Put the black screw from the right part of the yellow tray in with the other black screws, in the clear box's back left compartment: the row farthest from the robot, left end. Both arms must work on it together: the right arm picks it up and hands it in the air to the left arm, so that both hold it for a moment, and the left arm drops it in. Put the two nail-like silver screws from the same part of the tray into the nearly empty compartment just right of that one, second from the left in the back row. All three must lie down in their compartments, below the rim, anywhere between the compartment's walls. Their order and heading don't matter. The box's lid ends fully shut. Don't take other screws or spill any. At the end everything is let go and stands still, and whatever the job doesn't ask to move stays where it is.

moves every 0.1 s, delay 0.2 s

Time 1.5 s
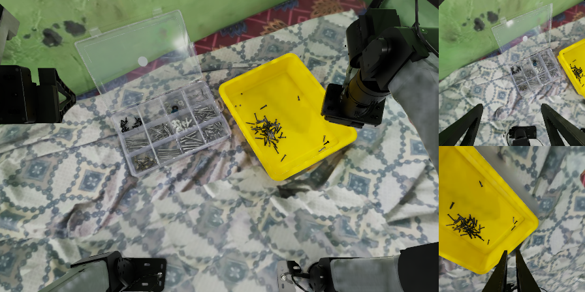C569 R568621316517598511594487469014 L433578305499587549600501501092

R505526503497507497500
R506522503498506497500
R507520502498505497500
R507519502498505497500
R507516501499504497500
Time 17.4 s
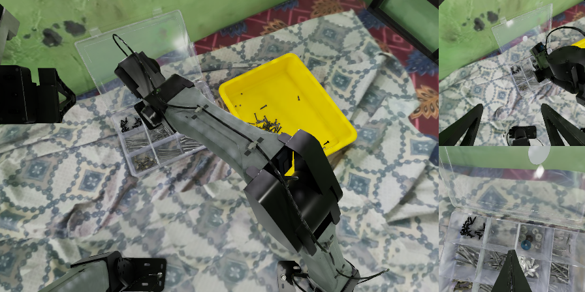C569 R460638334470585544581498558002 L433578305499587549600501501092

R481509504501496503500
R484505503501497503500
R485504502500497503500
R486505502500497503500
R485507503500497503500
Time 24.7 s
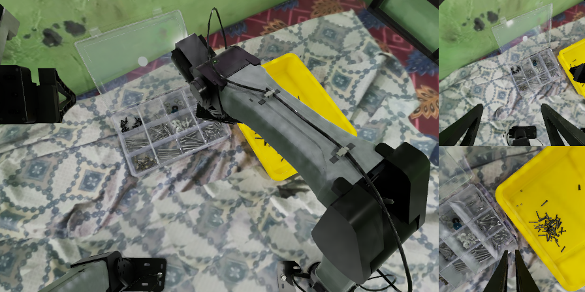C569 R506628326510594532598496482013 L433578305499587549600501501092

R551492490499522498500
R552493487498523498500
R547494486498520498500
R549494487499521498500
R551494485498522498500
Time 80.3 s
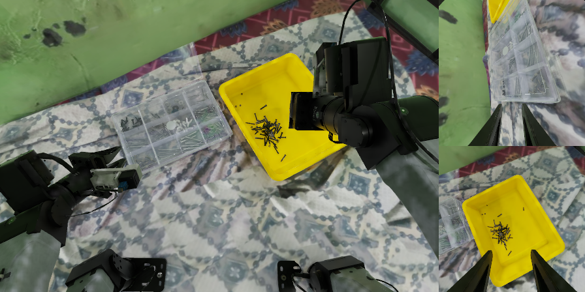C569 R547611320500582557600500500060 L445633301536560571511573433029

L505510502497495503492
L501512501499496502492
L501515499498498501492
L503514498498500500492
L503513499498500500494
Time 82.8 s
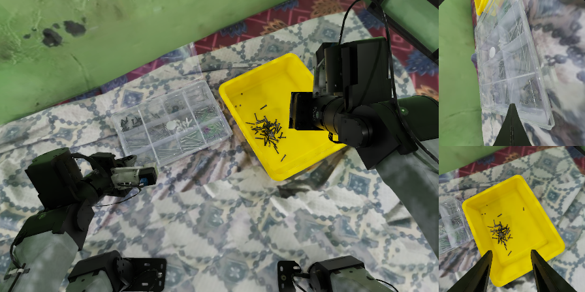C569 R547611320500582557600500500060 L447639302529563572513572432000

L475460506498487490529
L477462505497487488520
L478462505496488487528
L479463505496488486519
L479463505496488487527
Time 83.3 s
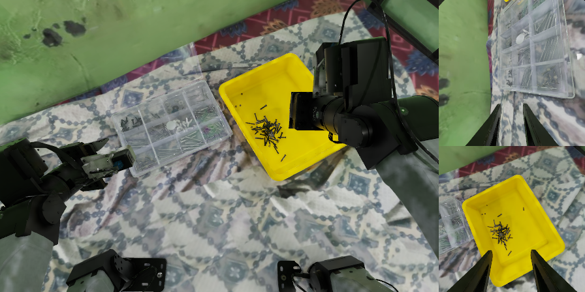C569 R547611320500582557600500500060 L437626303521564573531567432041

L480464504496488487519
L484470505498491490527
L489477505500493492519
L495485504501497495509
L499490504502499497500
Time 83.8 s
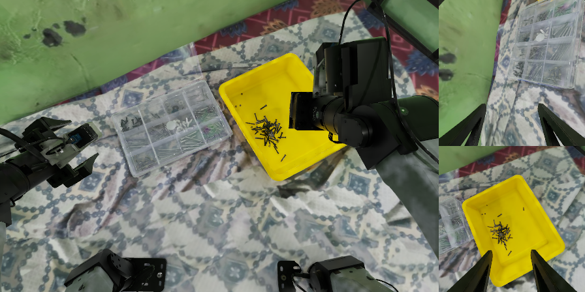C569 R547611320500582557600500500060 L428615303519568571554553435091

L501491504
L501492504
L501492504
L501492504
L501492504
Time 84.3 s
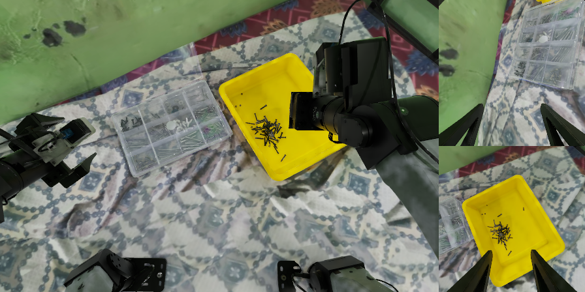C569 R547611320500582557600500500060 L427614304519568571557551435091

L501492504
L501493503
L501495502
L500497501
L500498501
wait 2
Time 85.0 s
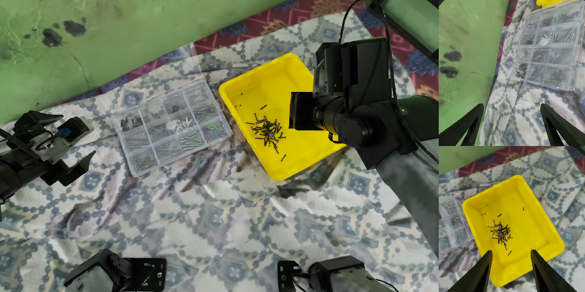C569 R547611320500582557600500500060 L427612304520567572556552436091

hold
hold
hold
hold
hold
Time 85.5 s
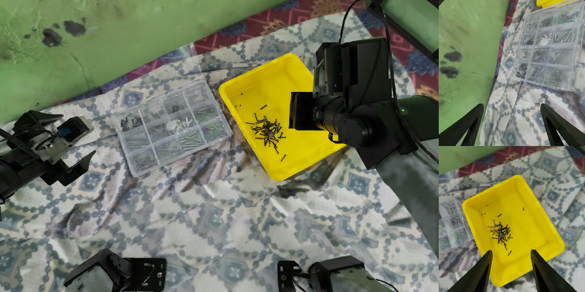C569 R547611320500582557600500500060 L427612304520567572556552436091

hold
hold
hold
hold
hold
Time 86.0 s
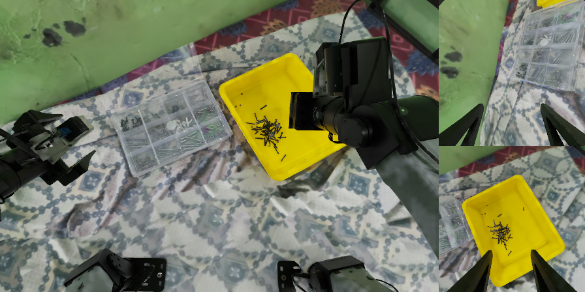C569 R547611320500582557600500500060 L427612304520567572556552436091

done
